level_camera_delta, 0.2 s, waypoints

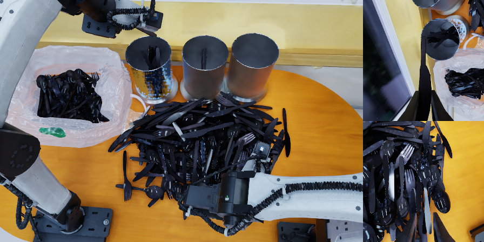R 146 645 174, 31 80 52, 90 -7 -43, 24. L -153 398 466, 7 82 56, -23 56 -79, 17. Camera 729, -3 88 47, 100 3 0

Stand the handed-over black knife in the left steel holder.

R497489511511497503499 L490534518492512530495
